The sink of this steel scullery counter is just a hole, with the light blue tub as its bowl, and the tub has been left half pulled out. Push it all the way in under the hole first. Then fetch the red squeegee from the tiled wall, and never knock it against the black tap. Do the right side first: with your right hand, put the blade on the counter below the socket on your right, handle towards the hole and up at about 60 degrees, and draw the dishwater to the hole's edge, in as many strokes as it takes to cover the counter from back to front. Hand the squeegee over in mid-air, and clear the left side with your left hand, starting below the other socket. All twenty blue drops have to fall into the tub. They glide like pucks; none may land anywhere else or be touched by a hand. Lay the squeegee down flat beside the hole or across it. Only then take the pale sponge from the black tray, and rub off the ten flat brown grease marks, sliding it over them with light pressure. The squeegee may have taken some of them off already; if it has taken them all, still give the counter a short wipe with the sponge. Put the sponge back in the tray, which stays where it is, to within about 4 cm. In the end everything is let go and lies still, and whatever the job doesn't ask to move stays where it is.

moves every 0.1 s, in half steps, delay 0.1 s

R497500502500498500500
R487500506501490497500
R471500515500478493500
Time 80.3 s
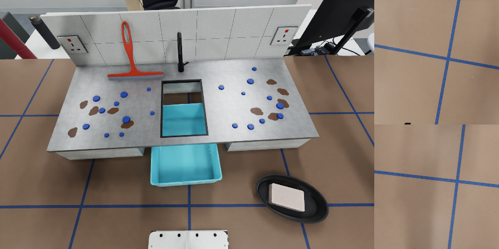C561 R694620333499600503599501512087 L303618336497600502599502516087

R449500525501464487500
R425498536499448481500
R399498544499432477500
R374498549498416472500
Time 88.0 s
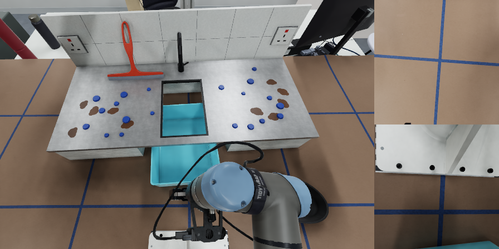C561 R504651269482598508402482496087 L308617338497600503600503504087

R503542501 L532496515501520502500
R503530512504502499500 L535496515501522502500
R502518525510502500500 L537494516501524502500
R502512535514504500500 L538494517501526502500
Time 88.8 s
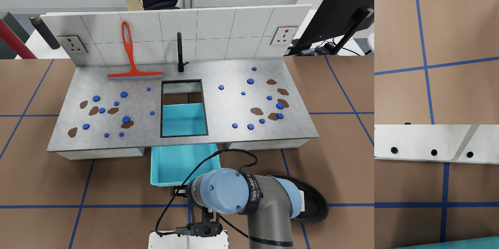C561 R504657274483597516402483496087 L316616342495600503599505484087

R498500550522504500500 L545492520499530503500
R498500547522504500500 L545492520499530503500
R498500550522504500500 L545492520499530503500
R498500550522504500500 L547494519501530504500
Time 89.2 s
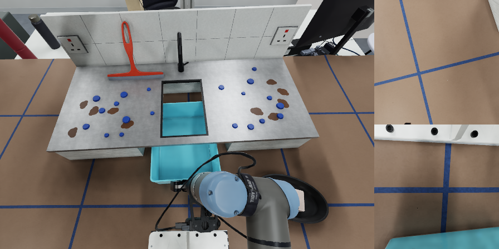C561 R504657279483595525401483496087 L322615344495600504596506472087

R498500550522504500500 L545494520502528503500
R498500550522504500500 L547494519502530503500
R498500550522504500500 L545494520501530502500
R498500550522502500500 L545494520499530503500
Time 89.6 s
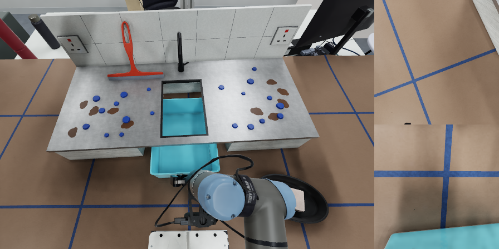C561 R503657285484593534401484496087 L327615346494600505592508461087

R498498550522502500500 L545492520499530503500
R499498552522502500500 L547492519499530503500
R498498550522504500500 L545492520499528503500
R498498550522504500500 L547494519499528503500
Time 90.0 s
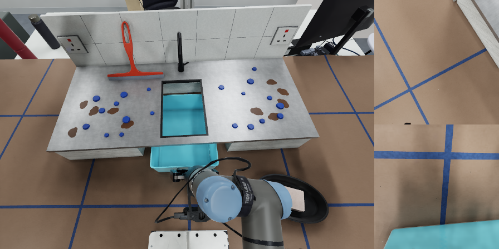C561 R503657291484589542401484496087 L332614348493600505586508450087

R499500552522504500500 L547494519499530503500
R498500550522504500500 L545494520501528504500
R498500550522504500500 L545494520501530504500
R498498550523502501500 L545494520501530504500
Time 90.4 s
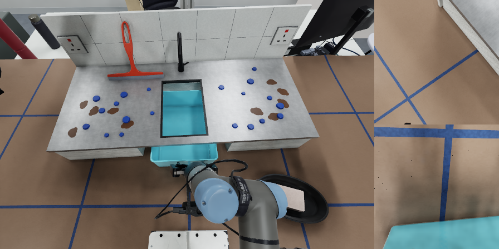C561 R503657297485585550401485496087 L337613351493600506579509440087

R498498550522502500500 L545494520499530503500
R498498550522502500500 L547494519499530503500
R499498552523504499500 L547494519499530503500
R499498552523504499500 L547494519499528503500
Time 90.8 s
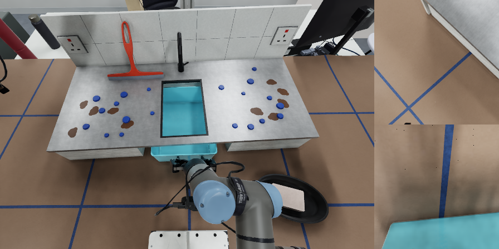C561 R503657303485580558401485496087 L342613353492599507571510430087

R500498553524504500500 L547492519499528503500
R499498552523504501500 L547492519499530503500
R499498552522504500500 L545492520499530503500
R500498546517502500500 L544494518502528503500
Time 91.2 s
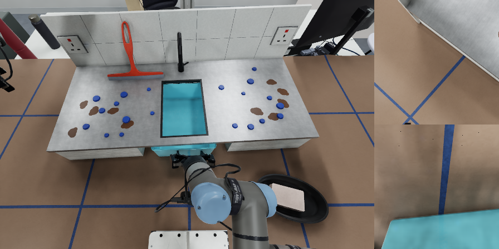C561 R502657309486574565401486496087 L348612355492599507562511423087

R500498543512502499500 L541494518502526503500
R500498536507500500500 L540494516502526503500
R500498532 L538494517499524503500
R500498522 L538494517499524503500
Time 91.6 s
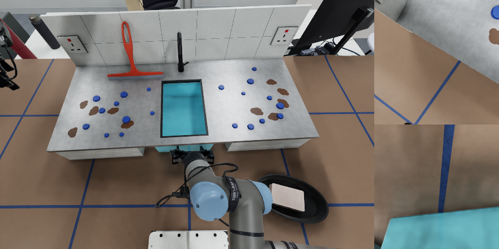C561 R502657314487571570401486496087 L353612357491599509553512416087

R500498514 L538494517499524503500
R500490500496500501500 L535496515499522503500
R500482490494500502500 L531498513499520503500
R502474482489500502500 L530498511499520503500
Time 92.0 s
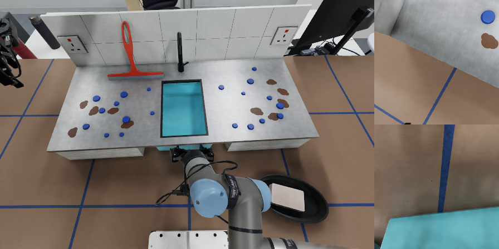C561 R502657315487571570401486496087 L357611359491599510544513411087

R501468473488498503500 L527498511499518503500
R505468468487498502500 L527498511499518503500
R504466466486498505500 L525498512499516503500
R504464466486498505500 L525498512501516502500
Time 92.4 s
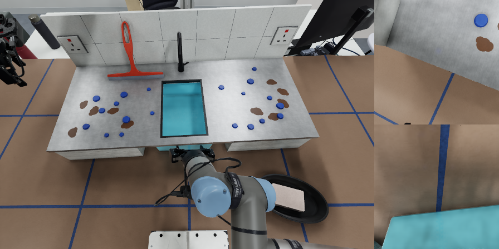C561 R502654312486574566401485496087 L360610361491599510537513408087

R504464466486498505500 L525498512501516502500
R503472472489498502500 L520498508500512500500
R503470479488498501500 L514492507500510500500
R503466486488498501500 L509486503
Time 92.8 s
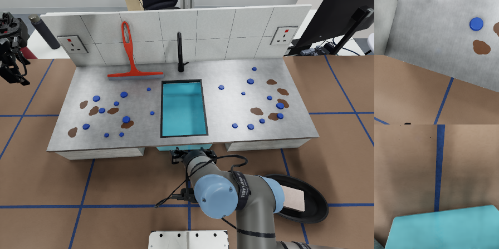C561 R502650308484577562402483496087 L363610362491599511531513406087

R503460491487498502500 L506480501
R503454498487498502500 L503476501
R503452498487498502500 L501470502
R502450499487498502500 L501470502
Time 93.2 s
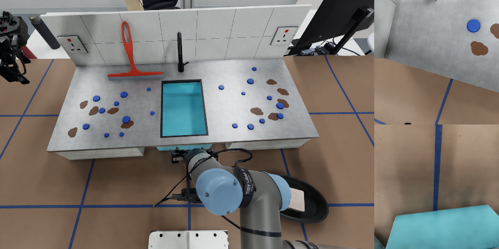C561 R502645307483580558402482496087 L364608362491599511530513405087

R501448497487498502500 L501468502
R499448498487498502500 L501468502
R500458500488498501500 L501474502
R500470500491498501500 L501482502
